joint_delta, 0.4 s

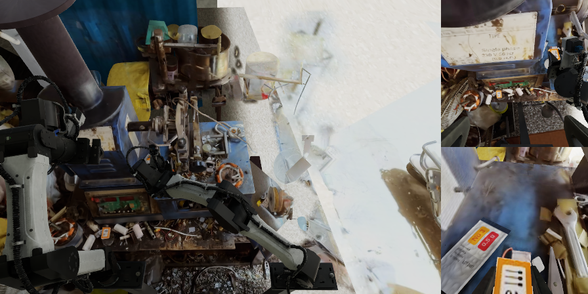R joints 62 155 130 -22 41 34, 403 203 24, 82 14 -55, 18 -98 2, 32. L joints 13 76 98 -85 6 11, 268 353 303, 47 -1 -88, 0 -100 1, 94. Camera -142 -29 933, 57 -1 -82, 0 -100 2

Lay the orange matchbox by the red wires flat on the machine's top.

R492503519511496479495
